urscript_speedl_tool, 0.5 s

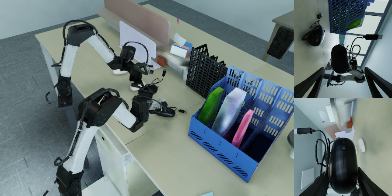R -8 769 906, 6 6 100, -19 98 -4, 59. L -13 753 979, 59 11 -80, 16 -99 -1, 94. Camera 911, 0 67 75, 100 0 0

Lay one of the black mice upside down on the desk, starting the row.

speedl(in_tool([0.000, -0.002, 0.000, 0.00, -0.01, 0.00]), a=5) # right
rq_move(203) # right
speedl(in_tool([0.000, 0.002, 0.001, 0.00, -0.01, 0.00]), a=5) # left
rq_move(0) # left
